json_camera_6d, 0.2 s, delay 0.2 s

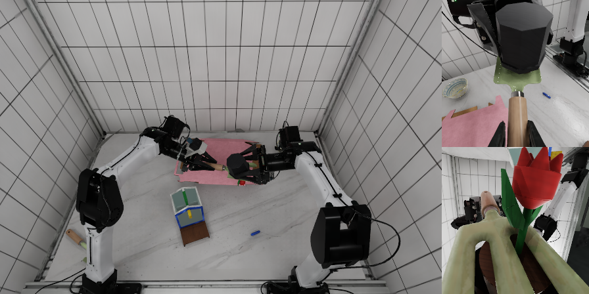R 58 61 738, -98 13 12, 3 80 -60, 65. L -34 64 809, 93 36 6, -28 81 -52, 23. Camera 898, -1 -66 -75
{"right": {"position": [0.058, 0.061, 0.738], "rotation": [0.175, 0.591, 0.788, 0.028, 0.797, -0.604], "gripper": 0.065}, "left": {"position": [-0.034, 0.064, 0.809], "rotation": [0.233, -0.463, -0.855, -0.278, 0.811, -0.515], "gripper": 0.023}}

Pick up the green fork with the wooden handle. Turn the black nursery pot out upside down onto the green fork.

{"right": {"position": [0.052, 0.050, 0.721], "rotation": [0.207, 0.614, 0.762, 0.059, 0.770, -0.636], "gripper": 0.024}, "left": {"position": [-0.034, 0.063, 0.806], "rotation": [0.193, -0.498, -0.845, -0.294, 0.792, -0.534], "gripper": 0.000}}
